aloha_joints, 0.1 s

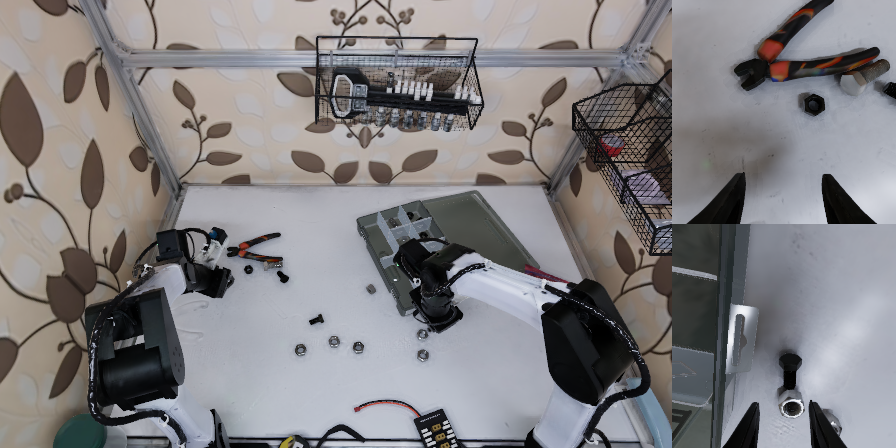R joints 36 104 72 -58 10 95, 279 -139 54, 10 -13 -99, -86 -50 -2, 34. L joints 16 97 55 -21 19 32, 384 361 55, 52 -19 -83, -35 -94 0, 54. Camera -121 64 881, 63 2 -78, 1 -100 -1
[0.276, 1.687, 0.962, -0.363, 0.324, 0.559, 0.58, 0.621, 1.820, 1.259, -1.014, 0.173, 1.666, 0.36]

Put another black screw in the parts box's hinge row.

[0.276, 1.687, 0.962, -0.363, 0.324, 0.559, 0.58, 0.621, 1.814, 1.260, -1.031, 0.179, 1.668, 0.37]
